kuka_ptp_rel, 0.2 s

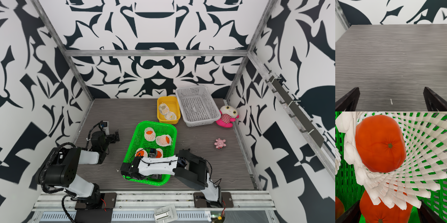R joints 76 117 83 -66 25 89, 148 5 45, 37 -25 -89, -21 -96 19, 77. L joints -4 91 21 47 -3 0, 386 305 74, 92 4 -40, 3 -100 -2, 92. Camera -121 -62 892, 64 -1 -77, -1 -100 0

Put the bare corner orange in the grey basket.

R: PTP_REL {A1 -0.06, A2 0.12, A3 0.03, A4 0.10, A5 0.00, A6 0.02}
R: GRIP(78.1)
